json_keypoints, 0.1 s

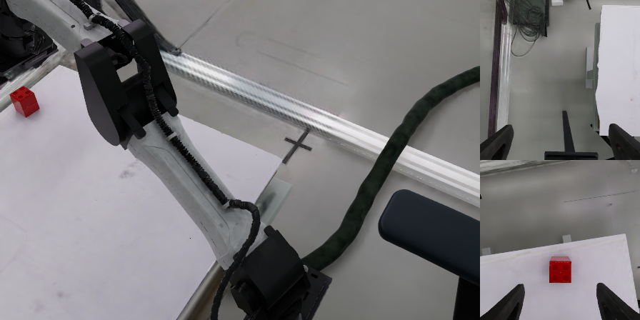R 577 -456 91, 41 -6 -91, -17 -99 -1, 72. L 275 358 294, 44 1 -90, 3 -100 1, 94. Camera -112 -3 711, 32 -57 -75, -87 -49 1
{"right": {"points": [527.2, -448.1, 199.7, 584.3, -410.1, 90.9, 569.0, -501.3, 90.3]}, "left": {"points": [222.0, 357.0, 401.5, 276.7, 300.8, 294.3, 273.2, 414.7, 293.4]}}

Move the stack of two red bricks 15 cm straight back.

{"right": {"points": [524.7, -447.5, 201.0, 579.7, -408.8, 91.4, 564.3, -500.5, 90.7]}}
